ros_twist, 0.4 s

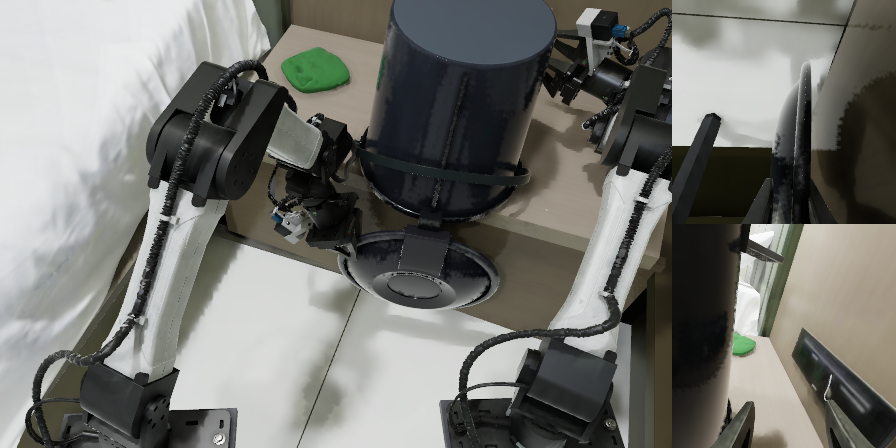R 554 -343 161, 64 76 10, 72 -64 29, 49. L 340 -37 -85, -14 -41 -90, 95 -32 0, 22. Camera -196 12 702, 60 -2 -80, -4 -100 0

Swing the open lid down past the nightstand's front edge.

right_twist: {linear: {x: 0.000, y: 0.000, z: 0.000}, angular: {x: 0.00, y: 0.00, z: 0.00}}
right_gripper: {position: 0.050}
left_twist: {linear: {x: -0.003, y: 0.003, z: 0.000}, angular: {x: 0.00, y: 0.00, z: 0.00}}
left_gripper: {position: 0.000}
